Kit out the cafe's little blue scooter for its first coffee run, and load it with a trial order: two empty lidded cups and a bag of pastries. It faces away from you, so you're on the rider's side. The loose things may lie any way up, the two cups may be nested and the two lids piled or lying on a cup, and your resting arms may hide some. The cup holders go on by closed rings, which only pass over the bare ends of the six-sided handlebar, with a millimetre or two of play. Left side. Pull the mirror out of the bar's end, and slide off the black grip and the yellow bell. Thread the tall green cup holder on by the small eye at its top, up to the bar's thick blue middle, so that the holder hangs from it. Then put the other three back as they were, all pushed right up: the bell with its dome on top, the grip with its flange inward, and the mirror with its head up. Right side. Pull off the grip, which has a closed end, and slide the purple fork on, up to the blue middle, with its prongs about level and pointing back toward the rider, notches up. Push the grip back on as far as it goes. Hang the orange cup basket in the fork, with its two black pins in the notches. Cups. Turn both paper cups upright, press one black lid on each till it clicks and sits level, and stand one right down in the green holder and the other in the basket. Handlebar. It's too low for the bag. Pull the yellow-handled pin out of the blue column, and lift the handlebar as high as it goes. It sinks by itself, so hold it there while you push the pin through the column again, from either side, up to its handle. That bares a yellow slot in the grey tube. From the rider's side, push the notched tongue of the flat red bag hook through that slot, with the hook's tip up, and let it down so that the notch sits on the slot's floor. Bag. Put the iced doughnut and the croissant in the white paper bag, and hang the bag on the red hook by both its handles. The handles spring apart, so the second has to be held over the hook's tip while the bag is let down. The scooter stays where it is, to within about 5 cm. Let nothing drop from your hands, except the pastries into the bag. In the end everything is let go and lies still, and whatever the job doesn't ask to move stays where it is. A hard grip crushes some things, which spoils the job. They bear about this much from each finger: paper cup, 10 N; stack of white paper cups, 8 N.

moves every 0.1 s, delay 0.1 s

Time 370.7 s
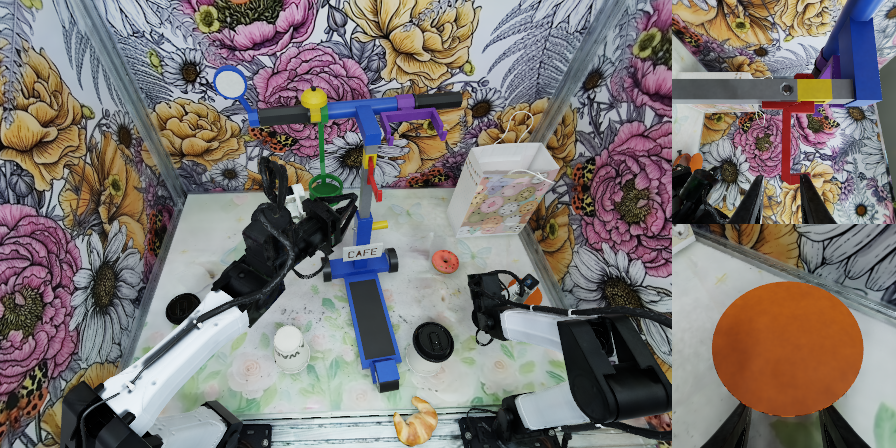C551 R621714352567560544555500416049 L514622360572500570500400501028

R500500499500500500460
R500500499500500500476
R500500499500500500492
R500500499500500500492
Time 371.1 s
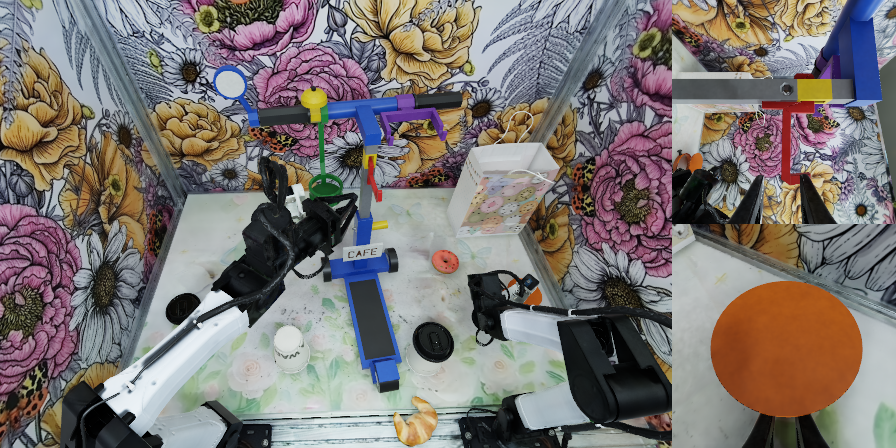C551 R621714352567560544555500417015 L514622360572500570500400501028

R500500499500500500492
R500492499
R500484499
R500473500
R500465502
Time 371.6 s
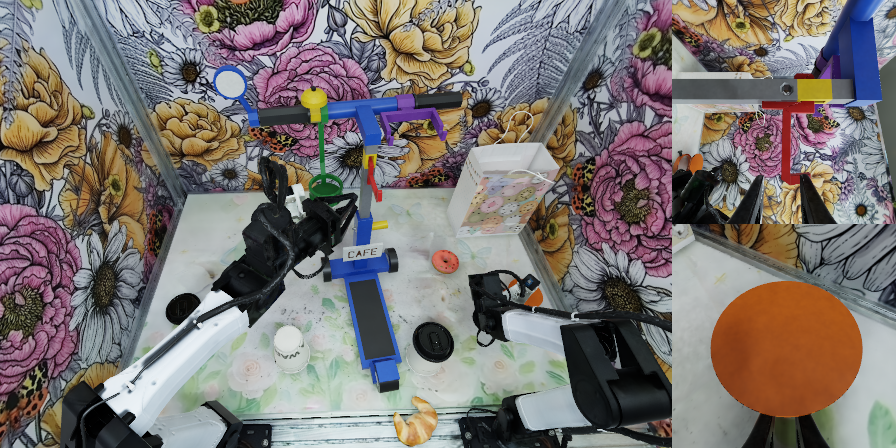C551 R621712351566561544555500417015 L514622360572500570500400501028

R500470505
R500481503
R501492500
R501495501
